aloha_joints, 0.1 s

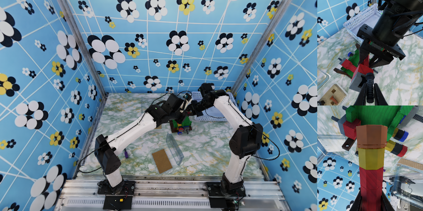R joints 14 110 104 -69 -40 80, 377 -98 213, 6 66 -75, -86 -35 -38, 26. L joints -50 98 100 -41 -1 -2, 324 -63 291, 52 -56 -65, -73 -68 0, 9. Camera -124 65 896, 64 1 -77, 1 -100 0
[-0.869, 1.715, 1.738, -0.723, -0.017, -0.032, 0.09, 0.248, 1.915, 1.815, -1.200, -0.692, 1.401, 0.27]

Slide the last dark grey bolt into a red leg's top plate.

[-0.860, 1.714, 1.723, -0.698, 0.000, -0.018, 0.00, 0.248, 1.915, 1.815, -1.200, -0.692, 1.401, 0.00]
